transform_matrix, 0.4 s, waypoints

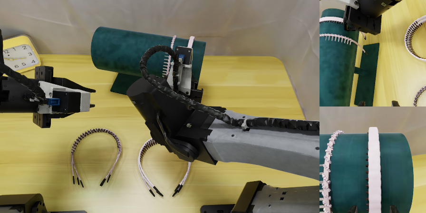R 294 -100 175, 92 -28 -26, -28 -96 4, 31. L 203 100 226, 31 -78 -55, -79 10 -60, 25. Camera -58 -21 592, 54 -4 -84, -4 -100 2
right matrix: 0.263 -0.283 0.922 0.294 -0.035 -0.958 -0.284 -0.100 0.964 0.043 -0.262 0.175; gripper: 0.031
left matrix: -0.526 -0.790 0.314 0.203 -0.620 0.104 -0.778 0.100 0.582 -0.604 -0.545 0.226; gripper: 0.025

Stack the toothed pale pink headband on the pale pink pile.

right matrix: 0.269 -0.274 0.923 0.294 -0.037 -0.961 -0.275 -0.100 0.962 0.039 -0.269 0.171; gripper: 0.032
left matrix: -0.526 -0.790 0.313 0.203 -0.619 0.104 -0.778 0.100 0.583 -0.604 -0.544 0.226; gripper: 0.026
